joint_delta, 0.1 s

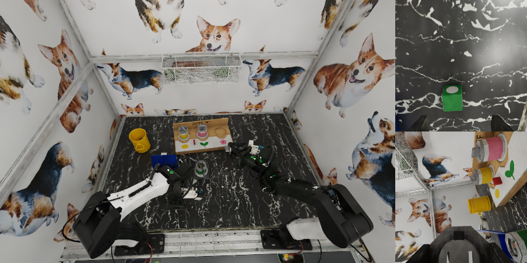R joints 25 79 28 43 -22 94, 347 -98 185, 71 69 -13, -17 0 -98, 53. L joints -44 79 48 -56 5 46, 155 142 58, -2 -9 -100, -100 -2 3, 61. Camera -119 58 878, 64 -1 -77, -3 -100 -1

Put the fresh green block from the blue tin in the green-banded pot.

R500500500500500500488 L420638608422372401501
